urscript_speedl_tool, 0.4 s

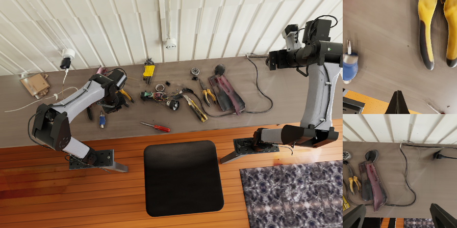R 417 709 463, -5 88 48, 99 0 11, 92. L -274 944 347, -3 100 -6, 87 5 49, 0. Camera 1011, -1 95 32, 100 1 0

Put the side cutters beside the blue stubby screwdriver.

speedl(in_tool([0.000, 0.000, 0.000, 0.00, 0.00, 0.00]), a=5) # right
rq_move(0) # right
speedl(in_tool([0.032, 0.026, -0.001, -0.03, 0.02, -0.18]), a=5) # left
rq_move(213) # left
